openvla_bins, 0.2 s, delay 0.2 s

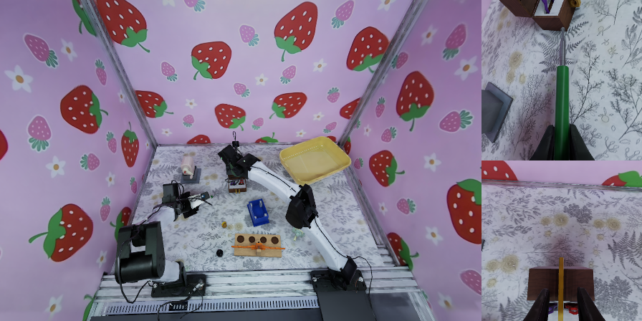R -18 24 974, -4 -6 100, 100 -6 4, 27. L -200 196 941, 40 4 91, 39 90 -21, 13. Camera 911, 0 -64 -77

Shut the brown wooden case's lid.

130 132 138 126 130 127 80 128 128 128 128 128 128 0
